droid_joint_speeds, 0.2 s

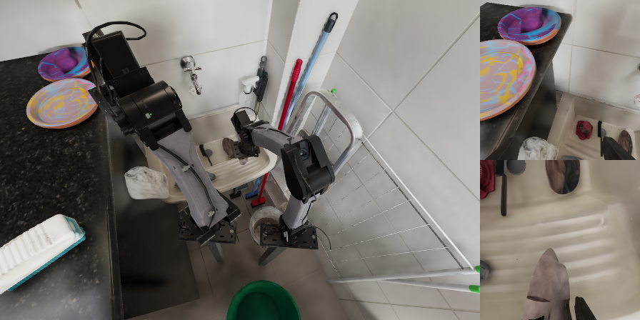R joints 31 97 64 -39 2 12, 310 39 275, 26 13 -96, 33 -94 -4, 22. L joints 42 73 130 -85 0 -1, 183 314 707, 65 59 -49, 67 -74 0, 69. Camera -182 39 1055, 51 1 -86, 6 -100 2

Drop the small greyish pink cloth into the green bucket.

[-0.33, -0.36, -0.31, -0.11, -0.03, -0.21, 0.81, 0.00, 0.00, 0.00, 0.00, 0.00, 0.00, 0.25]
